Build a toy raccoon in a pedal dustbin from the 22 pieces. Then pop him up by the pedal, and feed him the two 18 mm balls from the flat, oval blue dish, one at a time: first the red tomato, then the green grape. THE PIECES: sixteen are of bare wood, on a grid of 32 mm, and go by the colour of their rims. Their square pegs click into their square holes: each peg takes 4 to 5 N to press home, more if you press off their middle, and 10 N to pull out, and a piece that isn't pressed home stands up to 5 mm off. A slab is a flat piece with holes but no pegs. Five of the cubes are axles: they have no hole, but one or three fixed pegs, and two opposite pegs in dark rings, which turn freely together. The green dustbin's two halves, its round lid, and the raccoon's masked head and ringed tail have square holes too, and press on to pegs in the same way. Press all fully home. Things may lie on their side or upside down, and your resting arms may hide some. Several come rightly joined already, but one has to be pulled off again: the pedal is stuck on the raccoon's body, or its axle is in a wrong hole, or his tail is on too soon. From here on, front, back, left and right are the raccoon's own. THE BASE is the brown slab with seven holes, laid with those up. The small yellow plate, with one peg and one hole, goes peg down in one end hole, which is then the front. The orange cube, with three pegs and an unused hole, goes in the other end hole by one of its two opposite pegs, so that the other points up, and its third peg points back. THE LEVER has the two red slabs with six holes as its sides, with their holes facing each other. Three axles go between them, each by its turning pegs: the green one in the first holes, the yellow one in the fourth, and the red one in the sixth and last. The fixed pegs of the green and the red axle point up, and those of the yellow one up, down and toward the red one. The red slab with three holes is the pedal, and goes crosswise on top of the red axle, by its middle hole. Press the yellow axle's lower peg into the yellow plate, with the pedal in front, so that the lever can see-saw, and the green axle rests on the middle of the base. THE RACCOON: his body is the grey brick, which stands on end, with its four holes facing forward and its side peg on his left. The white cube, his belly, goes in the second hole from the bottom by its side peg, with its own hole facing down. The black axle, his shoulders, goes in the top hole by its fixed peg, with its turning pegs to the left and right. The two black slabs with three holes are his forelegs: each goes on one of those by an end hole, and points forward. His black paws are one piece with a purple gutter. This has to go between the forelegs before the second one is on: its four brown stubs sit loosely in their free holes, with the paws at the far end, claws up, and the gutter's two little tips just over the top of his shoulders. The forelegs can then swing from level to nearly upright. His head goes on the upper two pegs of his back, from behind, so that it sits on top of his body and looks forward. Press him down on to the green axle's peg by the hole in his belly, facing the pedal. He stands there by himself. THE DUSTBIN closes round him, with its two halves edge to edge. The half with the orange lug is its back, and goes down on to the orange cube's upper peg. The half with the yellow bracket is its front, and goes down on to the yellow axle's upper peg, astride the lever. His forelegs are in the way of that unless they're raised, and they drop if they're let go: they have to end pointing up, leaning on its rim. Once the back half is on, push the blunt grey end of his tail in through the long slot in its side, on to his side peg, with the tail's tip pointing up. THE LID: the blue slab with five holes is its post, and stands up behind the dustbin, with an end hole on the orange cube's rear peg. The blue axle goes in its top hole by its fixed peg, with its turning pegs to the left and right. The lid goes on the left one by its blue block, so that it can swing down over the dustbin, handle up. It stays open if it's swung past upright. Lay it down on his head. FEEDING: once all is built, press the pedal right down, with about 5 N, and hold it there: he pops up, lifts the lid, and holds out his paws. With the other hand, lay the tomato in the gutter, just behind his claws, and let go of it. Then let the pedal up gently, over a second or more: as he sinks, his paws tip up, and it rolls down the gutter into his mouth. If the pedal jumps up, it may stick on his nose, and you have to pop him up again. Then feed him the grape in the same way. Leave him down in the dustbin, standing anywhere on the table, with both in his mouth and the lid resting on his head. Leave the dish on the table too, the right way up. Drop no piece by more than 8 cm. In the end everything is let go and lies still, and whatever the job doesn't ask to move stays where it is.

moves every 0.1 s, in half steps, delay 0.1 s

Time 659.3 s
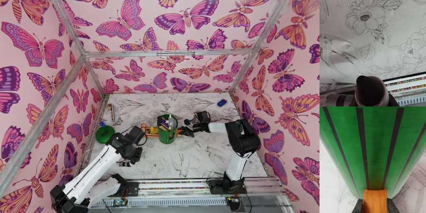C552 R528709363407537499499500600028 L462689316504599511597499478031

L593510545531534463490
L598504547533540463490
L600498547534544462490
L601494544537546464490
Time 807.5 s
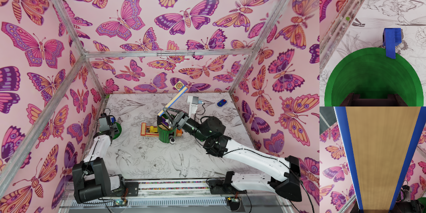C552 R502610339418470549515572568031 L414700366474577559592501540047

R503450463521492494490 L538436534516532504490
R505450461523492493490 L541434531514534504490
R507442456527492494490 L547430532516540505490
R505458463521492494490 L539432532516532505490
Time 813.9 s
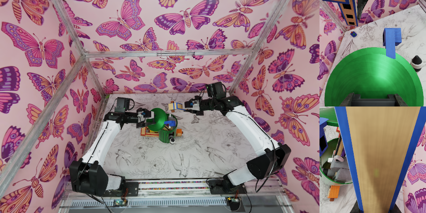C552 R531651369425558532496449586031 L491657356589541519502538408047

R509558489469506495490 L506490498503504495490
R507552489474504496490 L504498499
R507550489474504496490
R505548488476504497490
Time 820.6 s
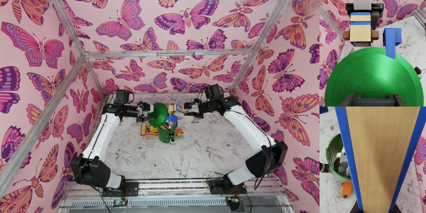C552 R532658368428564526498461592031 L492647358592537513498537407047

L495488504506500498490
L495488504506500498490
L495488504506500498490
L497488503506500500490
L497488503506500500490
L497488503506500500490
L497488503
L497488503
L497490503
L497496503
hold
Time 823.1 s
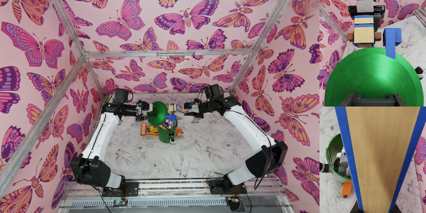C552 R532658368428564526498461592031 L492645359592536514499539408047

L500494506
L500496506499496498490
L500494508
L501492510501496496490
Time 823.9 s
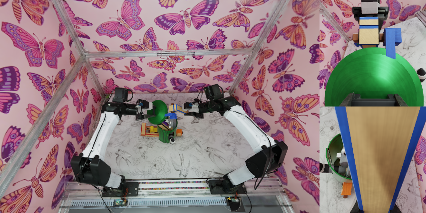C552 R532658368428564526499461592031 L492644360592535515500538408047

L499498504
L499498504
L499498504
L499498504
L499498504
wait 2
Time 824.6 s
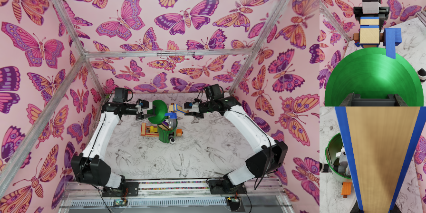C552 R533658368428564526499461592031 L492644360593535515501538408047

hold
hold
R495504489498494501490 L497498509504498501490
R492508480496490499490 L493494517505496503490
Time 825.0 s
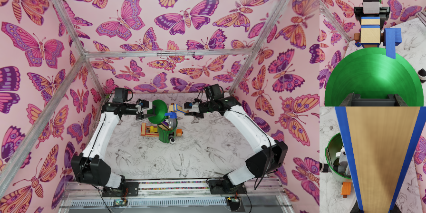C552 R533658368428564526499461592031 L492644361593534515501538408047

R489512472493488498490 L491492526507494504490
R487516464493484498490 L487490533509492503490
R487518456491482497490 L485488540512490505490
R487522450489480497490 L483486547514486504490
R485524444486478496490 L480484550516484505490
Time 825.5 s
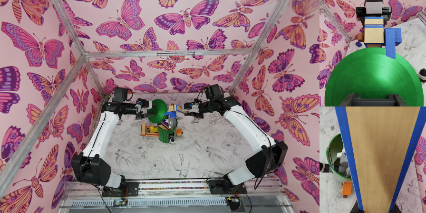C552 R532658368428564526498461592031 L491643361593534516501539408047

R483524438486476496490 L478482557519482507490
R485524438486476496490 L478482557519482507490
R485524438486476496490 L478482557519482507490
R485524438486476496490 L478482557519482507490
R485524438486476496490 L478482557519482507490
R487520452489482497490 L484486545514488506490
R491516463491486499490 L490488536512490505490
R494512473493488498490 L494490529510494505490
R494512473493490498490 L496490526509494503490
R495508478496492499490 L496492522507496504490
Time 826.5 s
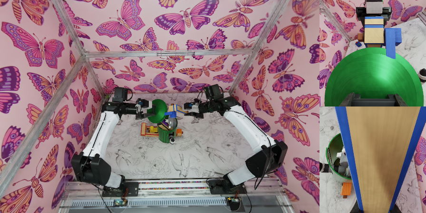C552 R532658368428564526498461592031 L491644361593534516501538408047

R497506484496494499490 L499492517507496502490
R498506488496496499490 L500494513505498503490
R500504492498498499490 L502496508503500503490
R501502496 L504496505
R502500499498500501490 L505496503502502501490
R502498501 L504498501
L504498501
L504498501
L504498501
L504498501
L504498501
L502498501
L502498501
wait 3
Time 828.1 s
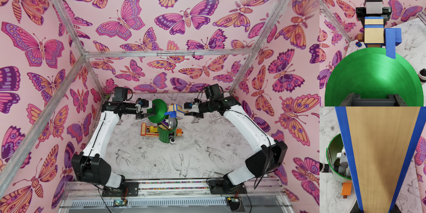C552 R532658368428564525498461592031 L491643361593534516501539408047

R499494504506504500490 L500492508506502506490
R497488511512506498490 L501484516511502509490
R502482520518510497490 L499476523517502514490
R503480524524512495490 L499474523522502516490
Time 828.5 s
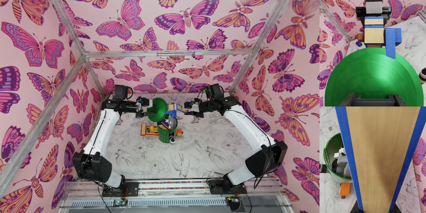C552 R532658369427563527499460592031 L491642363592536515500540408047

R506474527527516494490 L499470525527502519490
R509470529529518493490 L499468525531502520490
R509470529533520490490 L500466527533500519490
R509472531533520490490 L499468530534498521490
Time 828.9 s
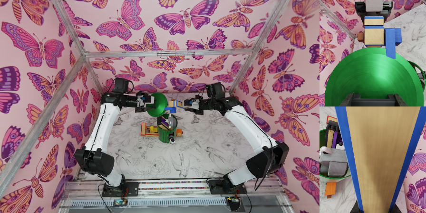C552 R533653375430560539504449586031 L491637367588542520495551414047

R511472534535522491490 L499468532536496522490
R510470539535522491490 L500466534538496522490
R510468541537524491490 L500464535542494523490
R509464543539526492490 L501462537544494522490
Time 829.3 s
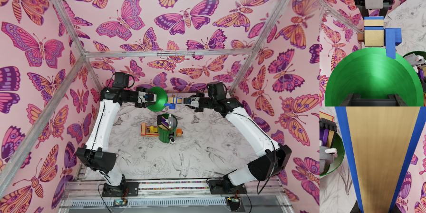C552 R534649380436555553509436576031 L491631372583548529490564424047

R512462545541526492490 L503462537546492520490
R512456546543528491490 L503460539550492518490
R514452552548528492490 L505456543553490515490
R513444555550528493490 L505450543555488515490
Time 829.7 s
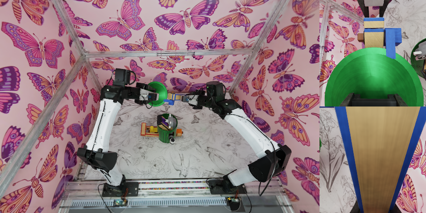C552 R536645387444548567513425565031 L491628377577550540485575436047

R509438556553526494490 L504446541558486514490
R507434556553526494490 L502446539560484511490
R503436558553526494490 L500450542561482509490
R502438562553526496490 L499452546561482509490
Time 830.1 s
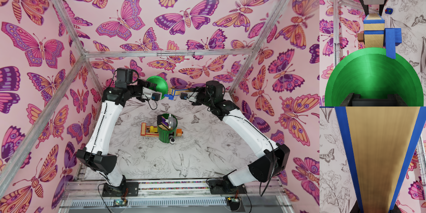C552 R538641393453538580515415550031 L492625381571546553482585450047

R502442562551526497490 L503458549559480507490
R504440560551526497490 L503458549558480505490
R502438556552526499490 L503458545559480501490
R501434552552526499490 L503456543558482499490
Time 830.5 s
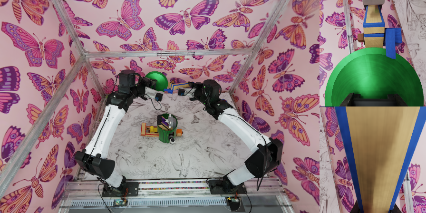C552 R539636404464522591515405529031 L493623389563534570482594471047

R500432548552524501490 L502454541558482497490
R501430546552524501490 L502452539557482495490
R500428540551522501490 L502452535554482492490
R500428534549520502490 L503450530551484491490
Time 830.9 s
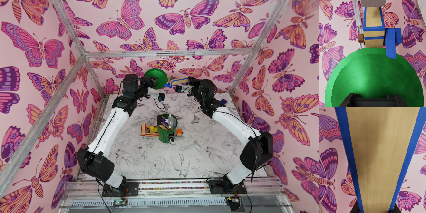C552 R539633412473507596513402511031 L493624397557520580482598488047

R500430521540516502490 L501448518543488491490
R505434515537516503490 L505450515539490490490
R508444512530516503490 L504456513535492491490
R508454512526516503490 L505466515531492491490
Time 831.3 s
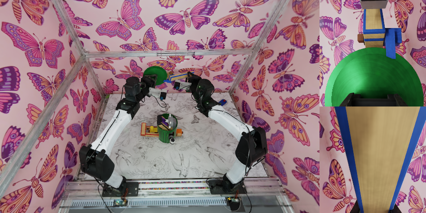C552 R539627417478494597512401496031 L493622400552507585484599502047

R506464513522514504490 L504472513527494492490
R506468513522514504490 L504474513527494492490
R506468513522514504490 L504474513527492492490
R506468513522514504490 L504476513526492490490
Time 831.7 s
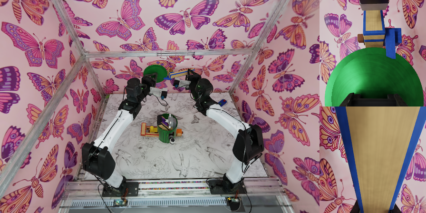C552 R540625420481487597511401489031 L493621403550499586485598509047

R506472506518512503490 L503476510522494491490
R504474501516510504490 L502476501519496492490
R505476496514508504490 L503474497517498493490
R503478495512506505490 L501474496515498493490
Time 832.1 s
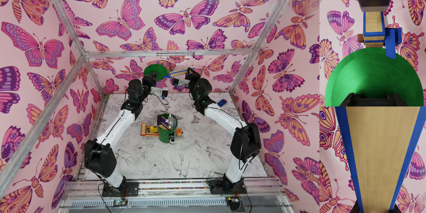C552 R540624422484483597510402485031 L493621405549495587486598513047

R503482495510506505490 L501478496513498494490
R501484498508506506490 L501480496511498495490
R501486498507506504490 L501480496511498495490
R501486498507506504490 L501480496511498495490
R501486498507506504490 L501482496511498495490
R501488498508504506490 L501482496511498495490
R501488498507504504490 L501482496511498495490
R501488498507506504490 L501482496511498495490
R501488498507504504490 L501482496511498495490
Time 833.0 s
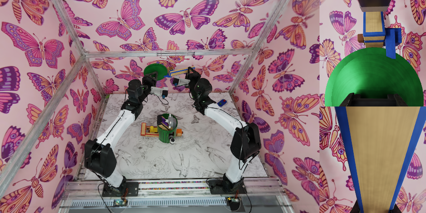C552 R540623422484481597509402483031 L494620405549493587487598515047

R501488498508504506490 L501482496509498495490
R501488498506504506490 L499482496509498495490
R501490496506504506490 L499482496507498496490
R499492498506504505490 L499484496507498496490
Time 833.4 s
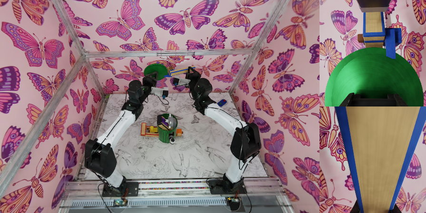C552 R540622422485481597509402482031 L494620405548491587487598517047

R499492498506504505490 L499484496505500496490
R499492498506504505490 L499484496505500496490
R499492498506504505490 L499484496505500496490
R499492498506504505490 L499484496505500496490
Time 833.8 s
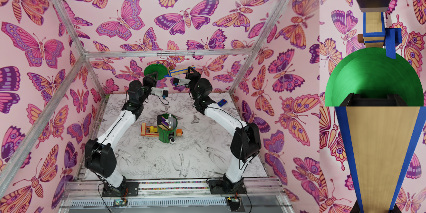C552 R540622422485480597509402482031 L494620405548491587487598517047

R499494496506504505490 L497484497
R499494498504504505490 L497486497
R501496498 L499486496
L499488498
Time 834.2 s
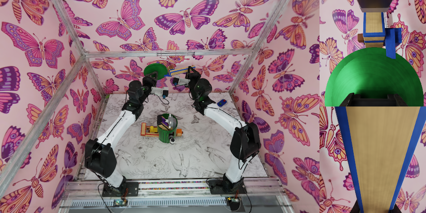C552 R540621422486479597510402480031 L494620405547490587488598518047

L499488496
L499488496503500497524
L499488496503500497524
L499490498504500499521
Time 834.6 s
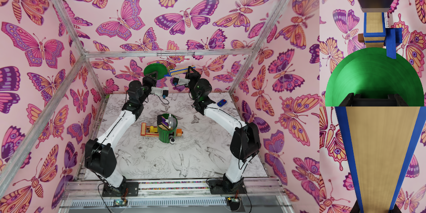C552 R540622422486479597509402480031 L494619405547488587488597520059

R506492498
R507490496
R505490496 L498504501
R505490496 L498504501
R505490496 L498504501
R505490496 L489506493
R505492496 L483506484
R505492496 L474510470
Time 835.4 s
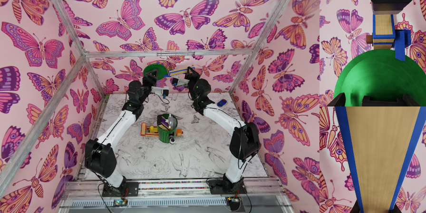C552 R539622422486479597510402481031 L494618405548486587489597521070

R505492496 L468510456
R505492496 L462508445
R505492496 L457506442
R506492498 L455510441
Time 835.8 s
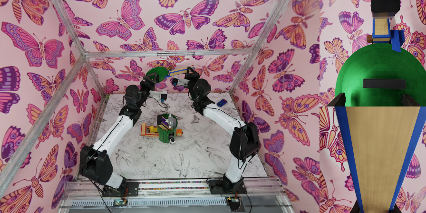C552 R539622422486479597510402481031 L492619399549487586489597521070

R505492496 L454516439
R505492496 L457522442494498500500
R506492498 L462522451494498500500
R505492496 L467522460494498500500
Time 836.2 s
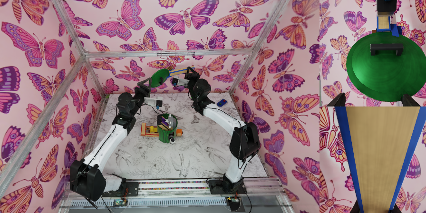C552 R539622422486479597510402481031 L485619387548485586489597523070

R505492496 L477524478492498500500
R505492496 L479528486490498501500
R505490496 L481526487490498501500
R506490498 L479530486490498501500
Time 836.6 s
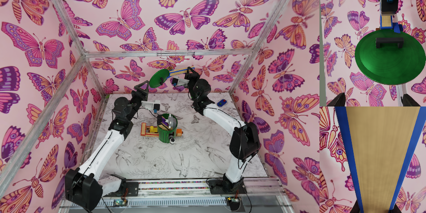C552 R539623422486479597510402481031 L483618382548483586489596525070

R505490496 L481528485490498501500
R505490496 L481528487488498502500
R505490496 L482528489488498502500
R505490496 L482532489488498502500
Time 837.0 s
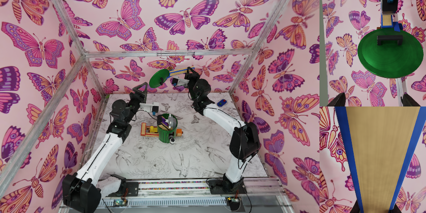C552 R539623422486480597510402481031 L481618379548482586490596526070

R506490498 L483536493486498502500
R505490496 L487536498486498502500
R505490496 L490534503486498502500
R506492498 L491534505486498502500
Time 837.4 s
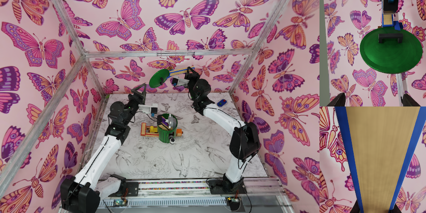C552 R539622422486479597510402481031 L480618377548482586490596526070

R504492499 L491534505486498502500
R505492496 L491534505486498502500
R505492496 L491534505486498502500
R504492499 L492534507486498502500
R506490498 L493530504488500502500
R506490498 L497520503492500500500
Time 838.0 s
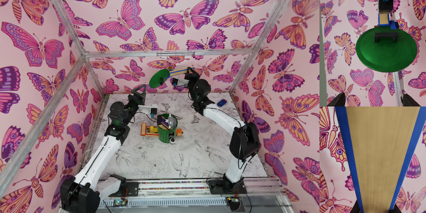C552 R539623422486479597510402481031 L479620377547485587489597523070

R506490498 L498512501494500500500
R505490496 L498510501
R504490499 L498508501
R504490499 L498506501
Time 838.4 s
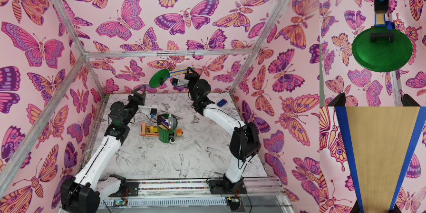C552 R539623422486479597510402481031 L479621377547486587488597522070

R504490499 L498506501
R504490499 L498506501
R506490498 L498506501
R503490497 L498506501
R503490497 L498504501
R503490497 L498504501
R503490497
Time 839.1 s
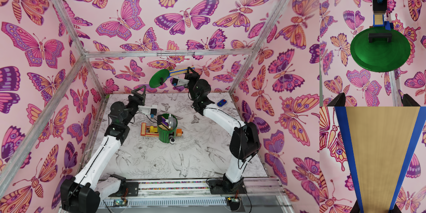C552 R539623422486479597510402480031 L479622377548487587488597521070

R503490497
R503490497
R503492497
R503492497
R503492497
R504492499
R504492499
R505502488496496507490 L508510493493504492500
R506512477490490514490 L519520488487508485500
R510526464479486521490 L530532481478510475500
R511536455473480527490 L537538478472514471500
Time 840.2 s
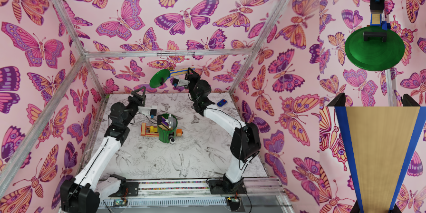C552 R540623421486480597513403482031 L479624377547489587491598518070

R511544448468478531490 L540544473467514466500
R507554448464474534490 L536546474464512465500
R506566450460474533490 L536548472464510463500
R506572452458474534490 L534548473462510464500
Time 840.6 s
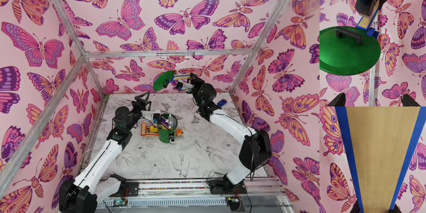C552 R541626412480488597529405494031 L485630373553494585506600503070

R506576452458474534490 L531548472461508462500
R506578450458472534490 L531548470459508462500
R504578451458472534490 L530550468459506462500
R503576449456472534490 L530550468460506464500
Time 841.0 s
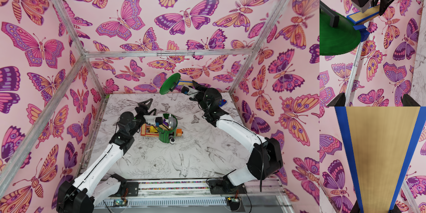C552 R544634404471499596545412513031 L490639368557501582523596483070

R501574448456470534490 L528550468458504465500
R501576448457470536490 L527550467458504465500
R501578448459468536490 L527550465458504465500
R499580448459468536490 L526552463456504465500
